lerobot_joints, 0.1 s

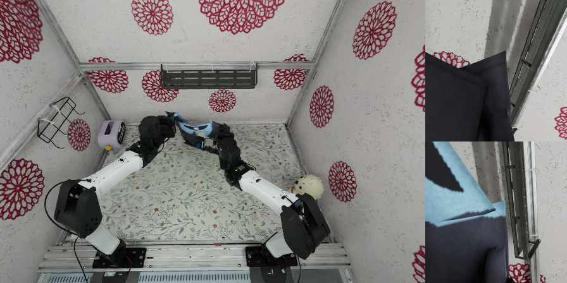R joints 34 85 57 26 29 -82, 423 -110 319, 100 9 0, 1 -12 99, 12. L joints -25 97 76 13 -9 -104, 496 106 323, 96 -26 -11, 16 18 97, 11. Camera -130 -67 875, 65 -1 -76, -1 -100 0
{"right_j1.pos": 33.8, "right_j2.pos": 84.7, "right_j3.pos": 57.1, "right_j4.pos": 26.2, "right_j5.pos": 29.0, "right_j6.pos": -81.5, "right_grip.pos": 13, "left_j1.pos": -24.8, "left_j2.pos": 96.7, "left_j3.pos": 76.1, "left_j4.pos": 12.9, "left_j5.pos": -9.2, "left_j6.pos": -103.7, "left_grip.pos": 12}

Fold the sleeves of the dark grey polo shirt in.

{"right_j1.pos": 47.2, "right_j2.pos": 71.6, "right_j3.pos": 51.5, "right_j4.pos": 8.4, "right_j5.pos": 39.9, "right_j6.pos": -64.6, "right_grip.pos": 9, "left_j1.pos": -24.2, "left_j2.pos": 78.4, "left_j3.pos": 62.2, "left_j4.pos": -0.1, "left_j5.pos": -5.0, "left_j6.pos": -104.9, "left_grip.pos": 9}
